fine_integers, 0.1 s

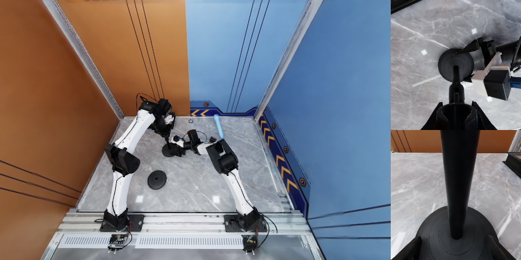R 422 101 28, 1 95 -31, 100 -1 1, 79. L 425 122 179, 13 -6 -99, -37 -93 1, 36. Camera -56 -62 796, 64 0 -77, 0 -100 0
42225,10062,2841,-14410,-14396,-10616,7869,42454,12218,17876,30449,-5851,2235,3585

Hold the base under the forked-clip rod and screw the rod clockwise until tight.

42016,9905,1375,-14737,-14358,-10297,7876,42609,12016,18262,28702,-12510,2652,3538
